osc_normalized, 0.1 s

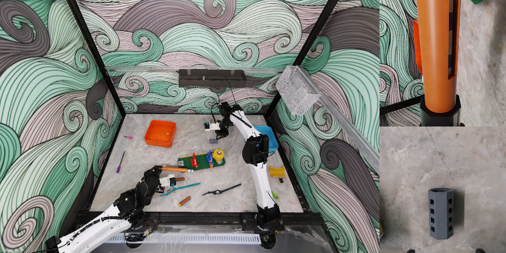R 476 -125 83, 4 26 -97, 100 -1 4, 49. L 213 225 132, 91 -6 -41, -41 3 -91, 26. Camera -135 54 887, 65 0 -76, 1 -100 1

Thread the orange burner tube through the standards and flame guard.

[0.004, 0.002, 0.005, 0.002, -0.004, -0.002, -0.05, 0.000, 0.000, 0.000, 0.000, 0.000, 0.000, 1.00]
